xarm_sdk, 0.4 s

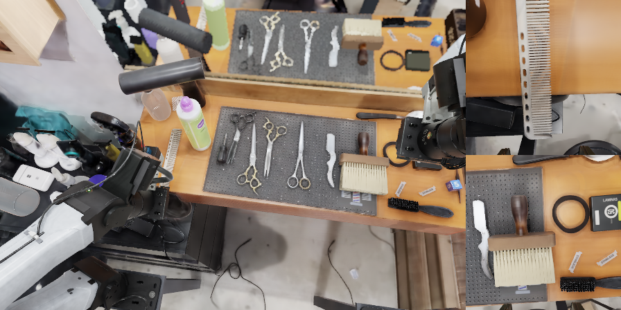R 323 -259 191, 35 -4 -94, -8 -100 1, 40. L 203 251 50, 32 0 -95, -3 -100 -1, 46. Camera 55 5 714, 38 12 -92, 13 -99 -7
right.set_servo_cartesian([322.7, -258.7, 191.0, 179.6, -20.5, -4.7])
right.set_gripper_position(367)
left.set_servo_cartesian([203.5, 251.3, 49.9, -179.4, -18.6, -2.1])
left.set_gripper_position(420)

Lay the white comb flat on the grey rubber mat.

right.set_servo_cartesian([322.9, -258.8, 191.0, 179.6, -20.5, -4.7])
right.set_gripper_position(372)
left.set_servo_cartesian([218.4, 249.9, 18.9, -180.3, -17.4, -1.3])
left.set_gripper_position(425)
